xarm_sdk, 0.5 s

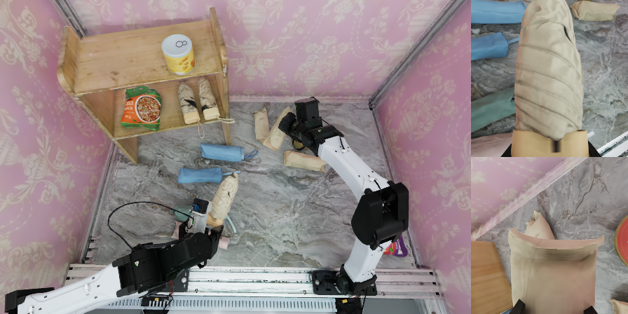R 522 -128 151, 66 21 -72, -30 -81 -51, 36. L 145 117 193, 58 -42 -70, -35 -90 26, 50. Camera 29 52 894, 43 0 -90, 1 -100 0
right.set_servo_cartesian([522.2, -128.4, 150.8, -145.0, -28.2, -38.6])
right.set_gripper_position(330)
left.set_servo_cartesian([145.2, 117.3, 192.7, 159.8, -42.0, -7.2])
left.set_gripper_position(457)

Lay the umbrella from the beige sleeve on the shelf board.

right.set_servo_cartesian([606.7, -137.1, 130.4, -180.2, -38.3, -0.6])
right.set_gripper_position(235)
left.set_servo_cartesian([233.1, 207.1, 275.3, 191.9, -45.7, 4.4])
left.set_gripper_position(326)
